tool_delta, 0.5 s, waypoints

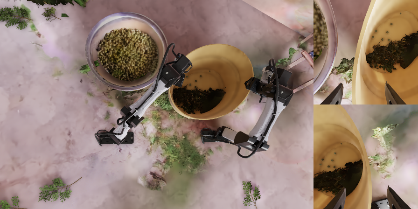R 602 1007 264, 2 93 37, 93 13 -35, 60. L 192 1022 298, 25 94 22, 92 -16 -35, 61. Camera 1283, 10 98 15, 99 -10 0

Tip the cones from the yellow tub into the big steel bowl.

R489499534500488503486 L499495524502495501485
